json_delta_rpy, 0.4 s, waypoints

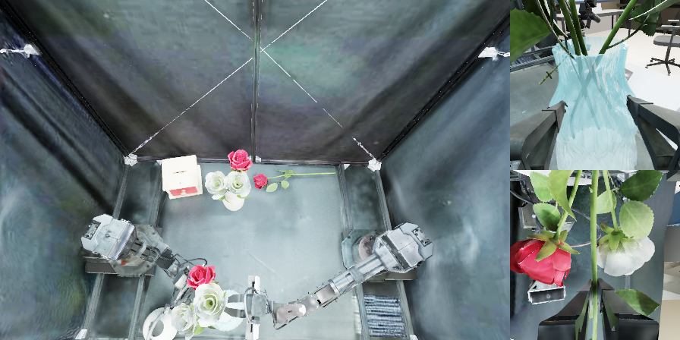R -188 83 326, 2 98 -21, -100 3 4, 2. L -183 124 145, -59 -81 -2, -81 59 -1, 61. Camera -175 4 1149, 44 -1 -90, 2 -100 2

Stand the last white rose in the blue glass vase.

{"right": {"position": {"x": 2.6, "y": -3.0, "z": -39.4}, "rotation": {"roll": 0.6, "pitch": 2.0, "yaw": -0.2}, "grip": 0.00}, "left": {"position": {"x": 0.0, "y": 0.0, "z": 0.1}, "rotation": {"roll": -0.1, "pitch": 0.0, "yaw": 0.0}}}
